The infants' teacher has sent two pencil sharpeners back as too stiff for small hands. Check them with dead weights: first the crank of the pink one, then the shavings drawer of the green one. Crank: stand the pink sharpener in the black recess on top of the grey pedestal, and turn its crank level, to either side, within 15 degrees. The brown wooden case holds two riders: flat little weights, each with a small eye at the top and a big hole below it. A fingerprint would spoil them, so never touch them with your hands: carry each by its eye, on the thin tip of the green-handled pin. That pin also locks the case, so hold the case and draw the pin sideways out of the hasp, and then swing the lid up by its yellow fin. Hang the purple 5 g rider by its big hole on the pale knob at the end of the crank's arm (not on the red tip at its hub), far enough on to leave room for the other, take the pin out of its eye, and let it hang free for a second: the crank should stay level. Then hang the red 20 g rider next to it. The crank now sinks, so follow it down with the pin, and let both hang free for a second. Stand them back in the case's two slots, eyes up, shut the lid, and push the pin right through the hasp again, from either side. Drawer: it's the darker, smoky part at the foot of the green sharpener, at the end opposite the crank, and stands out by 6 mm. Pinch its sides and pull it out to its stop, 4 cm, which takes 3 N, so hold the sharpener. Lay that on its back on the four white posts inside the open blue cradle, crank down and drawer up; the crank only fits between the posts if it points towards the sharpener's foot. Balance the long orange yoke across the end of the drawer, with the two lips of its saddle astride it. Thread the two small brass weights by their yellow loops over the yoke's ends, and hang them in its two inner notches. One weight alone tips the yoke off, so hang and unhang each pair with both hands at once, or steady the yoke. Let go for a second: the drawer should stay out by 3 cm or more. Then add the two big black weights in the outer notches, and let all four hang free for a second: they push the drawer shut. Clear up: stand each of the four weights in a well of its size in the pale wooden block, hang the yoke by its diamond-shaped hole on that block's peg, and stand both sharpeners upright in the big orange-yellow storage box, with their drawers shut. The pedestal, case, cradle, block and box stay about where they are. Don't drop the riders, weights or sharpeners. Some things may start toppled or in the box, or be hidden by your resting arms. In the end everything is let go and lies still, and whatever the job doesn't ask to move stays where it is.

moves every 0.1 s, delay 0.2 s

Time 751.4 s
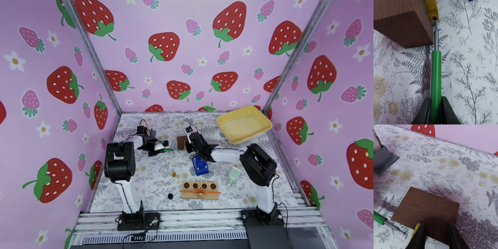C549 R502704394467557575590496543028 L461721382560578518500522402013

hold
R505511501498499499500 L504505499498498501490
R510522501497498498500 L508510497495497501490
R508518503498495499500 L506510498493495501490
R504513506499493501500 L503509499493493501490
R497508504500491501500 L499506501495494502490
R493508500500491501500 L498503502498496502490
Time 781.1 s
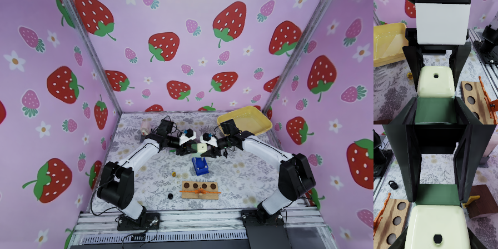C549 R516681361416554504502497600055 L511676359591542498496503400046

R503517492496500498490 L499491498
R503518493497500499490 L499489499
R503518495497500498490 L500485499
R503516497499500498490 L500481499
R503515499 L501478500
R502515500501501498490 L501476500
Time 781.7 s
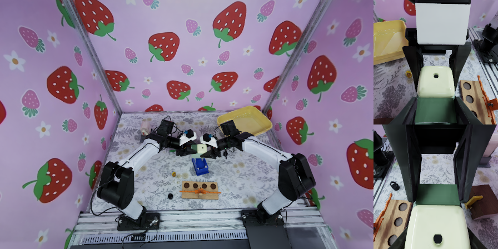C549 R515682360415553502502499600055 L511676358590544497496501400046

R502516501 L501475501
R502517502502501497490 L501475501502500497500
R503517502502501496490 L502474500502501496500
R504517502502501496490 L502475500502501496500
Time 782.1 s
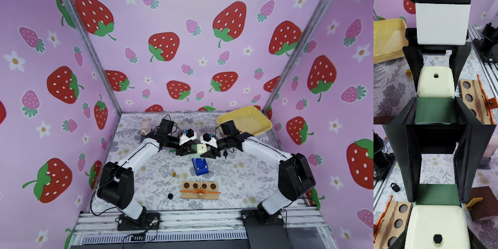C549 R515682360414551502502499600055 L511676358589546497496501400046

R504518502502501496490 L502476500502501496500
R504518502502501496490 L502476500502501496500
R504518501502501496490 L503476500501501495500
R504516501501501496490 L503476500501501495500
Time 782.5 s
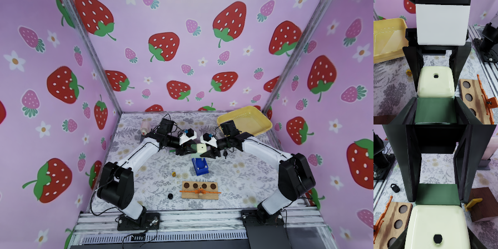C549 R515682361414551502502499600055 L511675358589546497496501400046

R504512501501501496490 L502480500501501496500
R503508501501500496490 L502484499501500496500
R502506500 L501489499500500497500
R501504499 L501492498
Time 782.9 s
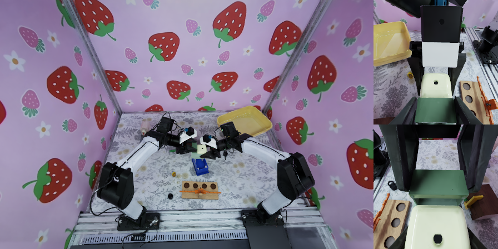C549 R515685361415552503502498600055 L511672359589545497496502400046

L500496499
L500498499
hold
hold
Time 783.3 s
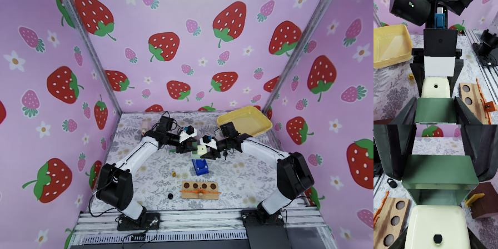C549 R515686361415553503502498600055 L511670358590543498497502400046

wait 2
L500499499500501499520
L500499499500501499520
R499497499 L493500503502499500512
R496490497498499505490 L486508509503497503500
R495488497499499506490 L478511510502497504500
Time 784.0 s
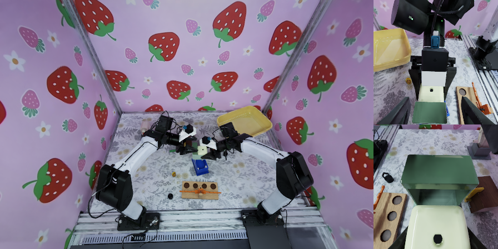C549 R517689362419558505503496600055 L512667357592539495495500400065

R495488497499499506490 L473512507502498505500
R495488497499499506490 L471511502502499505500
R496490497499499505490 L471510498502501506500
R498492497499499504490 L480512494501502506500
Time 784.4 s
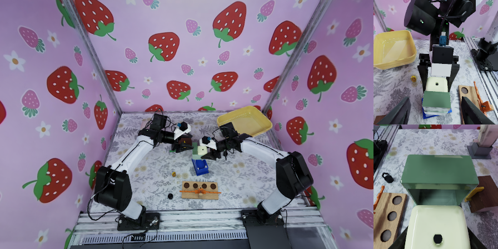C549 R517689362418557505503497600055 L505665360593537499499500400065

R499494498 L489514491501504506500
R500496499 L495517491500504506500
R501497500 L497517494500503506500
L497516497501502506500
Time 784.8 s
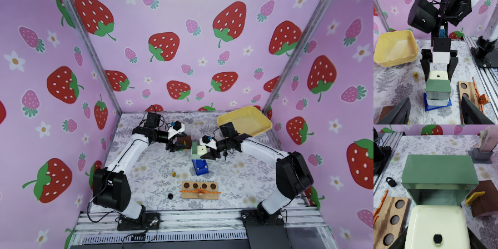C549 R516687361416554503502498600055 L500663359593538499499501400065

L497517499501501506500
L497517500501500506500
L498517500500500506500
L498517501500500506500
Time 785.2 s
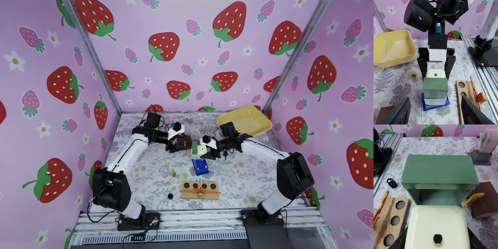C549 R515686361416553503502498600055 L500663358593538497497502400065

L498515501500500505500
L499514502499499504500
L499511502499499503500
L500510502
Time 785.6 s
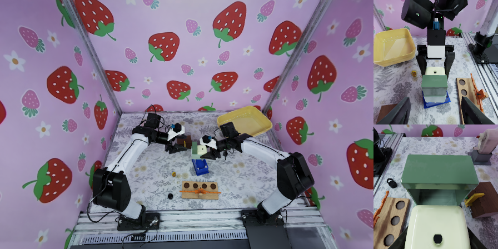C549 R516686361416553503502498600055 L499664358592540498496503400065

L500508501
L500505500
hold
hold
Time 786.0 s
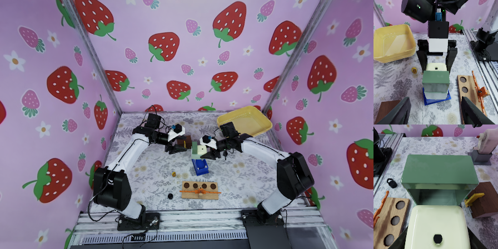C549 R516686361416553503502498600055 L498667358590543498497502400065

hold
hold
hold
hold
hold
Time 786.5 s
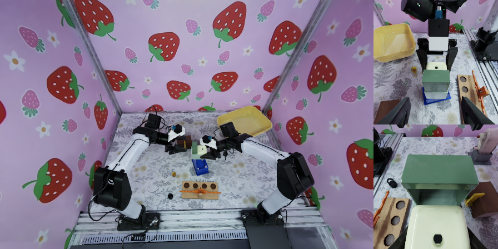C549 R516686361416554503502498600055 L498667358590543498497502400065

hold
R499492505504505501490
R499483509507511502490
R500483511506519502490
R499485511505525503490
